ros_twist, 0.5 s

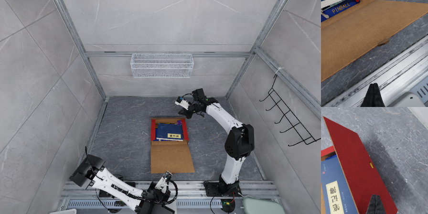R 426 -76 175, 26 63 -73, 91 -42 -4, 0. L 13 38 106, 60 -38 -70, -56 -83 -3, 0. Camera -114 64 889, 64 -1 -77, 0 -100 1

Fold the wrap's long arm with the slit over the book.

right_twist: {linear: {x: 0.003, y: 0.013, z: -0.005}, angular: {x: -0.01, y: 0.01, z: 0.01}}
right_gripper: {position: 0.000}
left_twist: {linear: {x: 0.000, y: 0.000, z: 0.000}, angular: {x: 0.00, y: 0.00, z: 0.00}}
left_gripper: {position: 0.000}
